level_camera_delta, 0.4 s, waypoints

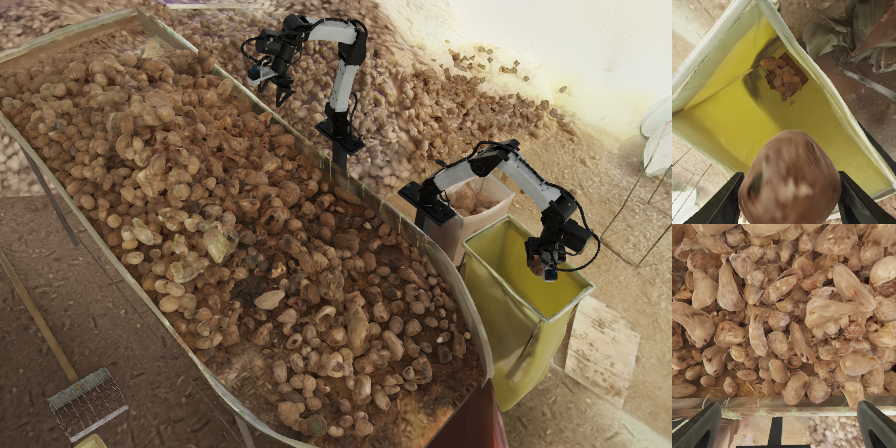R -214 1204 1510, -37 87 -31, -64 0 77, 94. L 643 1449 1010, 4 100 -3, -100 4 7, 66. Camera 1516, 0 78 63, 100 0 0

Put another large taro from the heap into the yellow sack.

R500500500 L532556550504481506459
